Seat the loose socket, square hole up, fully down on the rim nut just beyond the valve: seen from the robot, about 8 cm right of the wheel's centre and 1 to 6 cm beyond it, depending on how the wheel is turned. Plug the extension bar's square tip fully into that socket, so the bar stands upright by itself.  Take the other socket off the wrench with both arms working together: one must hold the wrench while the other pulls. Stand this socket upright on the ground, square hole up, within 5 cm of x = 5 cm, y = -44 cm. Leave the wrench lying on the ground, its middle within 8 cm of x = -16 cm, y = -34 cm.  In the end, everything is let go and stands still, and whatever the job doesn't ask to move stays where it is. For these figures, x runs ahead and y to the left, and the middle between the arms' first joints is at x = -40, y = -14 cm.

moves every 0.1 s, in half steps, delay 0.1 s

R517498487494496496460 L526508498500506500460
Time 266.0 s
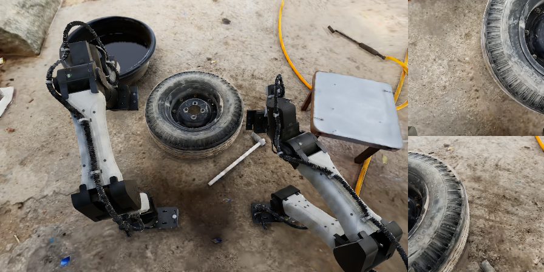C560 R550662369493552585600502507094 L438645362499588547600498505094

R534496472490490493460 L552516495500514500460
R549494457485486489474 L595530487502524500460
R549482445485478489494 L625530483508530500479
R544472438485472489500 L641530480510534499490
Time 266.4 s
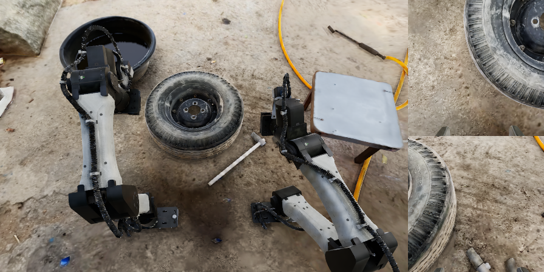C560 R558665366496558581600498506050 L449650361505590544600498493040

R540476434481468487500 L645530486512532499500
R534484432479464487500 L643536492512530497500
R528488430479460487500 L645538494512528497500
R522488431479458489500 L644536496512528495500
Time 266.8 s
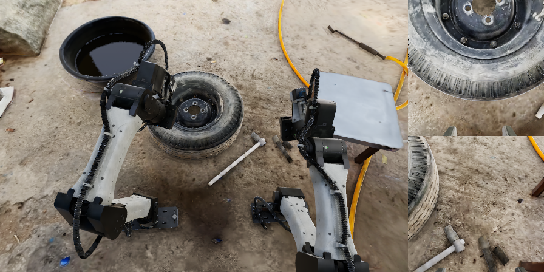C560 R571661358497565576599492510049 L476658356517589541594498466035

R514490437478456491500 L646532500514528495500
R499494448482456495500 L650538505512528495500
R488494457488460497500 L656544505510528495500
R476494471494466500500 L652556509510528495500
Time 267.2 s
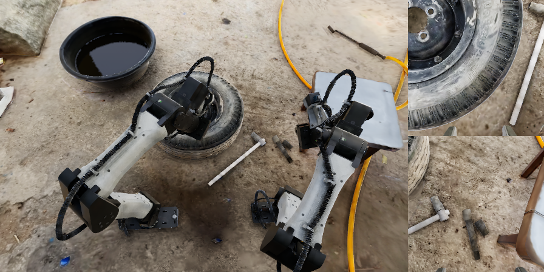C560 R580660350495574567597488520049 L501665352527588539584498446035

R471488482500474502500 L650566513510526493500
R471488490502482504500 L633590522510520493500
R478486495502488506500 L623608529508516492500
R482486495504492506500 L608610534508512492500
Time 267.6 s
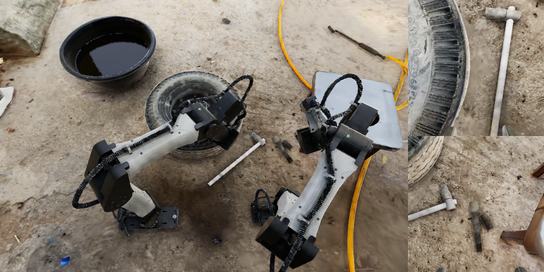C560 R578661347489576564594488531049 L523680352532588534574499432035

R484484497504494506500 L602602536511510491500
R486488497502496504500 L592582531511510489500
R490492497 L583568527511510489500
R494498498 L565548522511508491500
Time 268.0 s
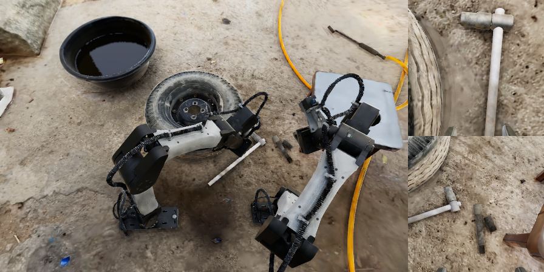C560 R577659347486575565594489533049 L536698355534588532570499429035

L551536515508508492500
L534518508508508494500
L522508505506506496500
L514504501504504496500
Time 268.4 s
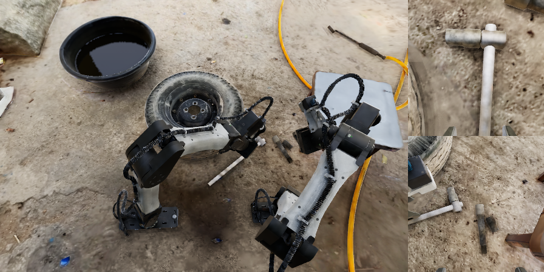C560 R576659347486575565594489533049 L542704358538586534569499427035

L510506499
L508508498
L506510496
L504510496
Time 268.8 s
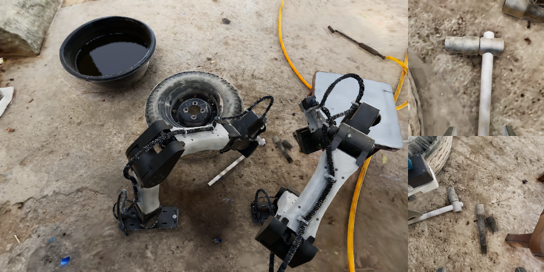C560 R576659347486575565594489533049 L543703358539585535568498427035

L502510496
L500506498
hold
hold
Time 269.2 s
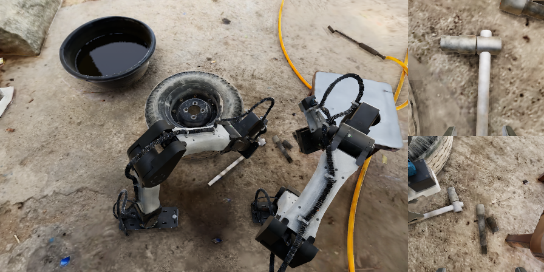C560 R576659347485575565594489533049 L543704358539585534567499426035

hold
L496518494500504502500
L495536488
L493552484500506502500
L497554484500508500500
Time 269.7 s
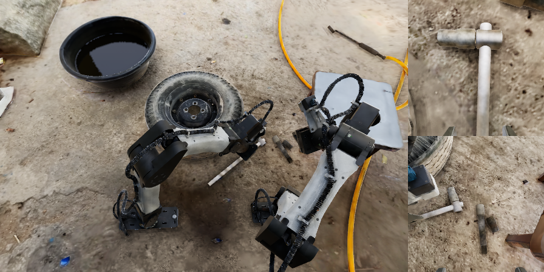C560 R576659347485575565594489533049 L542708356539586534566500425035

L502544492502506496500
L510536501502504494500
L512526505502502492500
L514522505502502494500
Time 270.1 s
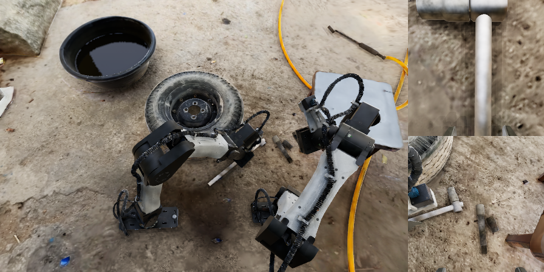C560 R576659347485575565594489533049 L541717354538587533565501424035

L510510503502502494500
L510502503
L508498502
L506496500
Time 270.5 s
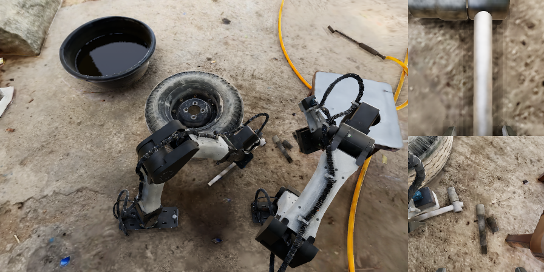C560 R576659347485575565594489533049 L541720355539586534564501423035

L504498500
hold
hold
L502500498498500500466
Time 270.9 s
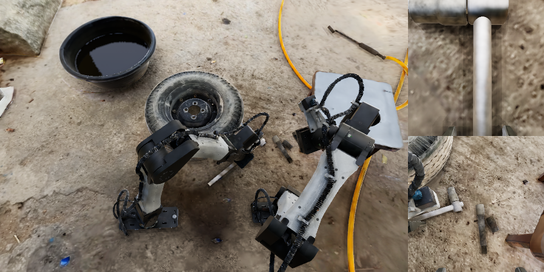C560 R576659347485575565594489533049 L542719355540585534564501423035

L502500498498500500466
L500500498498500500488
L500500500498500500488
L500500500498500500488
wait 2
L500482500
L500466500
R495494512510494499500 L500426500502500498490
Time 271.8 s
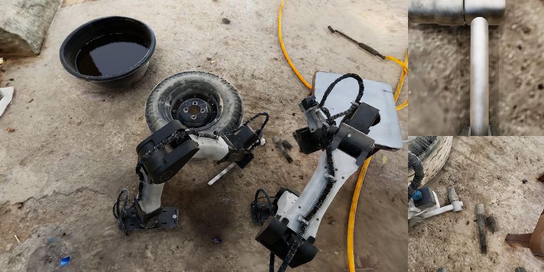C560 R576659346486575565594489533049 L542719355540585533564500423013

R489490519520488497500 L500388500504500494490
R476482539539476492500 L500346502513500483490
R463472554553466491500 L510306509524500467490
R452458569569456488500 L501290514529510452490
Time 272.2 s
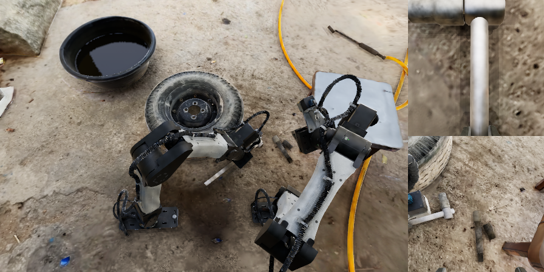C560 R575659349484570570592485536049 L538714352536588530564500423013

R451446579579452485500 L481296513529520446490
R451438583583450485500 L440318501523538443490
R451430585587450485500 L404338498517548445490
R452424573587452483500 L391342488517560445490
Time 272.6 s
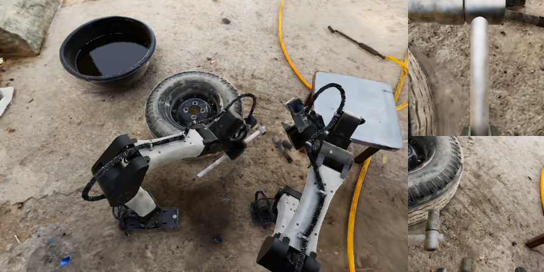C560 R567657359471546584581465548049 L532690353557576532556493417013

R450422559585452483500 L398338470517570443490
R441424521583450481500 L413342453519576443490
R428432490583448479500 L423346439519580443490
R416444459581444477500 L441350439521574445490
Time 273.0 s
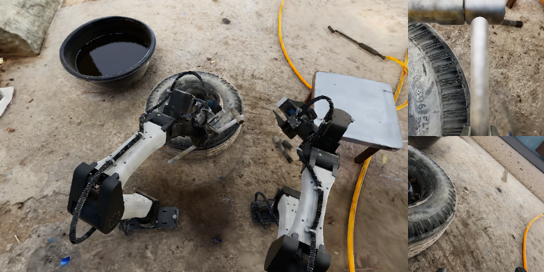C560 R560653368453518587567443548049 L509676355575563519537483409013

R407448441584442475500 L453358439521568445490
R406448428584440473500 L470390438515558453490
R406454424584440473500 L478410439508546458490
R414462427578446474500 L493424444506532464490
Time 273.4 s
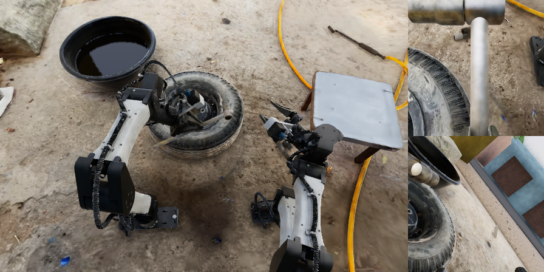C560 R546649361431493572548421539049 L499663354586551501509486401013

R422468431573450476500 L505428452504518468490
R431468446561462482500 L510434461502510472490
R434472460551472485500 L512438473500504474490
R447476481537486490500 L511438477499502476490
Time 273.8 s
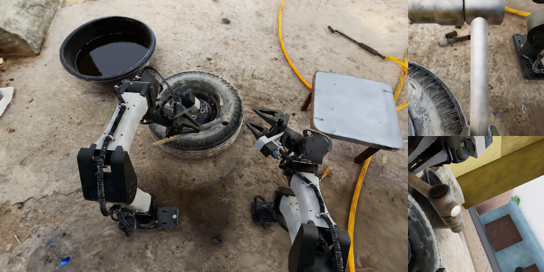C560 R533646352412483545530408524049 L498662350588548493498488401013

R462482506522498495500 L511438481497500476490
R487484525512510499500 L509444482497500478490
R500488532504514500500 L509454482497498480490
R508494531500514502500 L507466486497498484490
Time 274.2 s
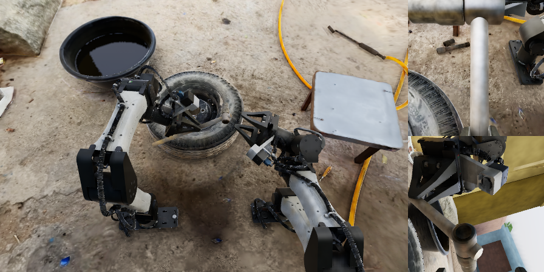C560 R525643347408481534525404513049 L498658349590544492496488401013

R506496526498512502500 L507476490499498488490
R507496524498510502500 L504488496496500492490
R507494522498510502500
R505496518498508502500
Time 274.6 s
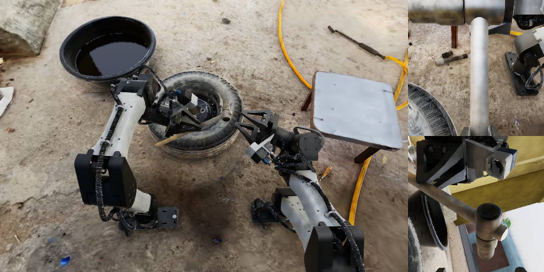C560 R526643349409481537525404512049 L499653347592538492496489401013

R503496512 L500506504
R502498506 L500506504
L500506504
L500506504
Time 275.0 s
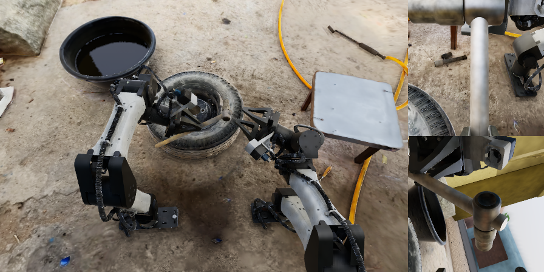C560 R526643351411480540526404512049 L499653347592537492496488401013

L500506504
L500506504
L500506504
L498504502
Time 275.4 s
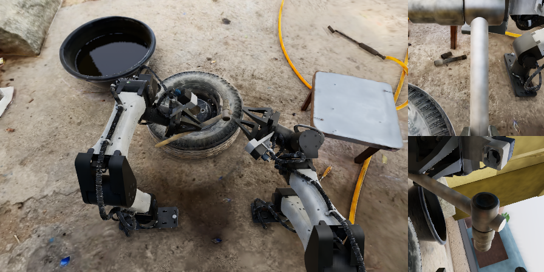C560 R526643351411480540527404512049 L499654347592537491496487401013

hold
hold
hold
hold
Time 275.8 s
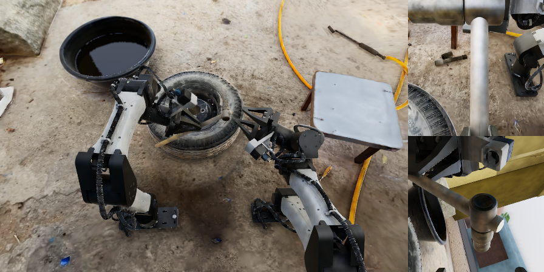C560 R526643351411480540527404512049 L499654347592537492496488401013

R486492505
R473486512
R463484522
R462492532498506500500
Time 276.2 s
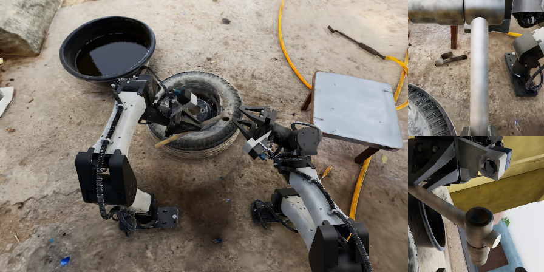C560 R523641351409480536526404512049 L499654347592537491496488401013

R466498534496510500500
R472500532496512500500
R487500525500512500500
R499500518500510500500
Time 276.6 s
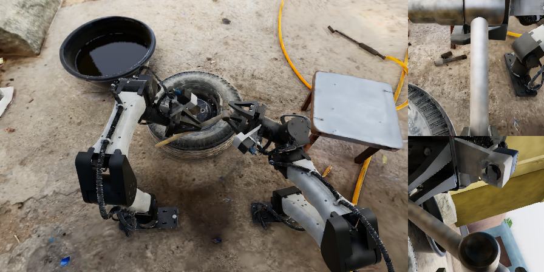C560 R516640354409481537526404514049 L499654347592537491496488401013

R505500512502508500500
R506500506
R504498504
R504498504
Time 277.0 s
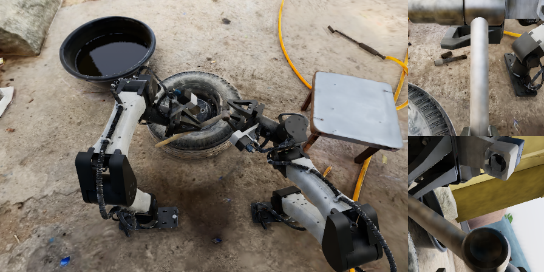C560 R516641356410481539526405514049 L499654347592537491496488401013

R504498502
hold
hold
R500498500500500500460
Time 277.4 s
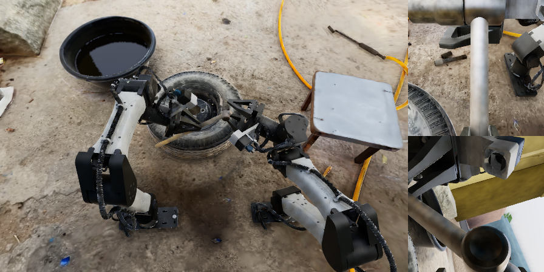C560 R516641356410481540526404514049 L499654347592537491496488401013

R500498500500500500460
R500498500500500500472
R500500498500500500480
R500500498500500500480
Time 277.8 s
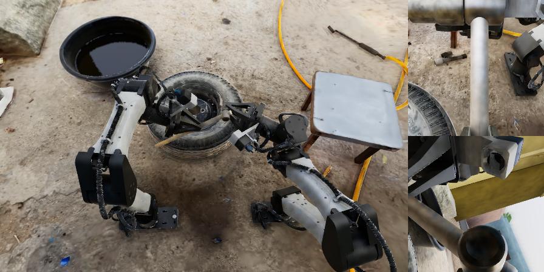C560 R516640356410481540526404513021 L499654347592538491496488401013

R500500498500500500480
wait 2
R504508506496504500490
R507516514492506500490
R511526525486512497490 L504490492502502498490
R514538535480516497490 L509482486504504494490
R517550545474522497490 L511474479505506490490
R523558555468526496490 L516466473507508486490
R528570564462532496490 L516458467509508482490
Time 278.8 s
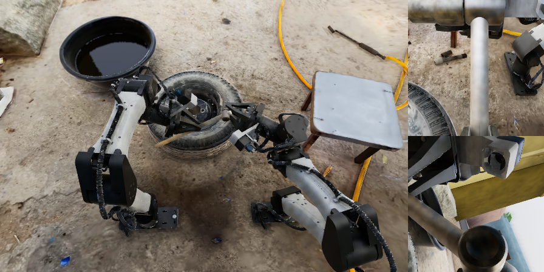C560 R516641356410481540526404513021 L499654347592538491496488401013

R534580572458536496490 L518450461509510478490
R540590578454542495490 L523442455511512475490
R545604587448546493490 L525434447514514471490
R551618593442552493490 L527426441516516467490
R556630601438556490490 L530418434516518463490
R560640608434560490490 L532412430518520461490
R564650612429564488490 L532406424518520459490
R564650612431564488490 L532406424518520459490
R564650612431564488490 L532406426518520459490
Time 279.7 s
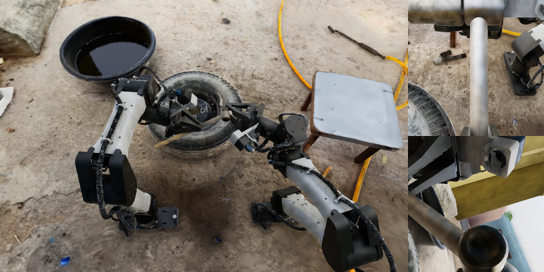C560 R516641356411482541526404514021 L499654347592538491496487401013

R564650610431564488490 L532406426518520459490
R564650610431564488490 L532406426518520459490
R564650610431562488490 L532406426518520459490
R564648610431562488490 L532406426520520459490
R564648610431562488490 L532408426520520459490
R564648610431562488490 L532408426520520459490
R568654614429566488490 L535402422521522457490
R573660618427570488490 L535398418521522455490
R577666623423574488490 L537394414521522453490
R583672627421576487490 L537392410523524451490
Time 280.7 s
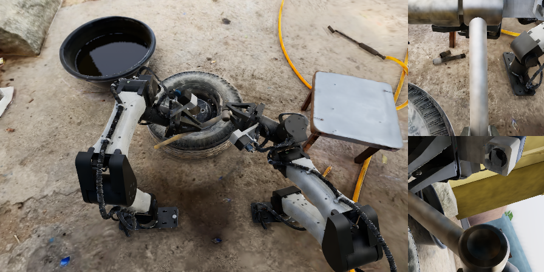C560 R516641357411482541526404514021 L499654347592538491495487401013

R587678629419580487490 L537388406523524449490
R589684631417582487490 L538386404523524447490
R589684631417580487490 L538386404521524449490
R589684629417580485490 L538388404521524449490
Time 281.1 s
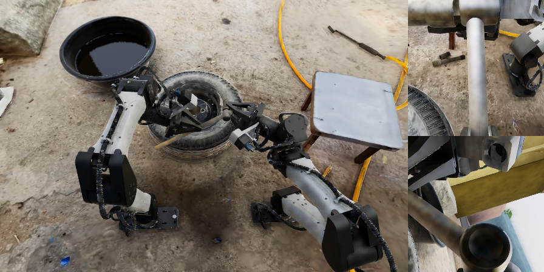C560 R517641357411482543527405514021 L499654346592537490495488401014

R587686625417578485490 L535388406521524451490
R585686625417576485490 L535390406521522451490
R500500500500500500490 L500500500500500500490
R500500500500500500490 L500500500500500500490
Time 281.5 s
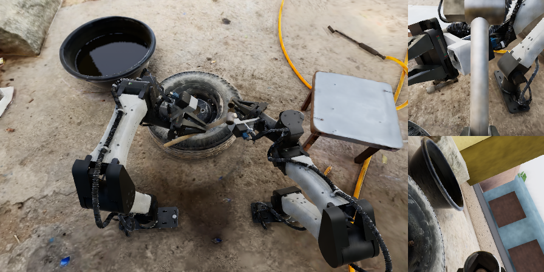C560 R523653370423497564529409530021 L503644339596525485485498401013

R491470481514490503490 L497520518496498506490
R495480490510492503490 L499512510
R493482490510492503490 L498510508
R493482490510492503490 L498510508
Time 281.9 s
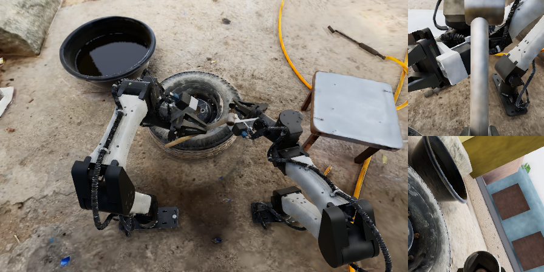C560 R524654370424497565529409530021 L503644339596525484484498401013

R515486481510492501490 L498510508
R540492474510492503490 L498510508
R571488478499502512490 L498510508
R583492483487508523490 L498510508
R588484499472516540490 L509518515498492508490
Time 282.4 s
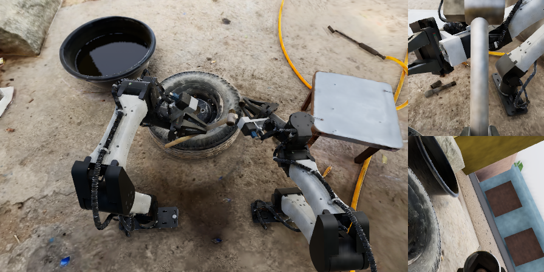C560 R533651370428493569533409525021 L503644339596525484484498401013

R593480513461522552490 L519526521495484510490
R599474524454528561490 L542546534491466518490
R604464530454534565490 L563558546487450525490
R608454534452536567490 L584564571486432531490
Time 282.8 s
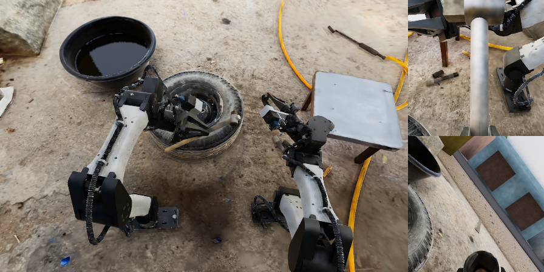C560 R551647374444490582557424530021 L506651339594531490492491401013

R614456537452540569490 L598566606486414535490
R620466541448544571490 L603570626488400535490
R622480545446546575490 L598562640494392534490
R617494547446544573490 L592560648500388532490
